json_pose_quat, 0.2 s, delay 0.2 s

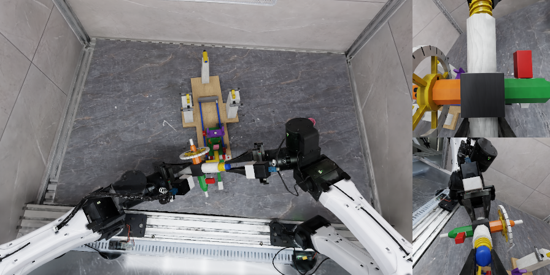R 164 -44 238, -14 96 -23, 90 22 37, 16. L 164 69 168, 51 -79 -34, -81 -32 -48, 26. Camera 23 20 829, 34 1 -94, 6 -100 1
{"right": {"position": [0.164, -0.044, 0.238], "rotation": [0.382, -0.386, -0.681, -0.491], "gripper": 0.016}, "left": {"position": [0.164, 0.069, 0.168], "rotation": [0.130, 0.587, -0.569, 0.560], "gripper": 0.026}}

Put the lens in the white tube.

{"right": {"position": [0.164, -0.042, 0.236], "rotation": [0.386, -0.386, -0.681, -0.489], "gripper": 0.011}, "left": {"position": [0.163, 0.069, 0.168], "gripper": 0.012}}
